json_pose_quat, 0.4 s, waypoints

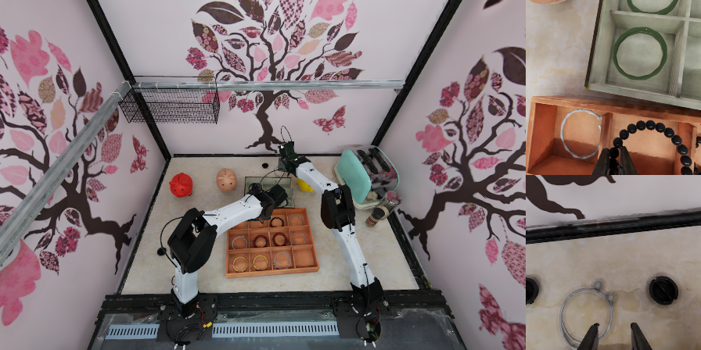R 614 -94 77, 70 -5 -71, -9 -100 -2, 26. L 325 81 92, 44 24 -87, 15 -97 -19, 9. Camera -123 47 883, 64 -1 -77, -1 -100 0
{"right": {"position": [0.614, -0.094, 0.077], "rotation": [0.006, 0.923, -0.046, 0.381], "gripper": 0.026}, "left": {"position": [0.325, 0.081, 0.092], "rotation": [0.112, -0.964, -0.052, -0.234], "gripper": 0.009}}

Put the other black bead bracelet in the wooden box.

{"right": {"position": [0.617, -0.093, 0.071], "rotation": [0.008, 0.922, -0.046, 0.386]}, "left": {"position": [0.319, 0.082, 0.087], "rotation": [0.101, -0.970, -0.053, -0.212], "gripper": 0.000}}
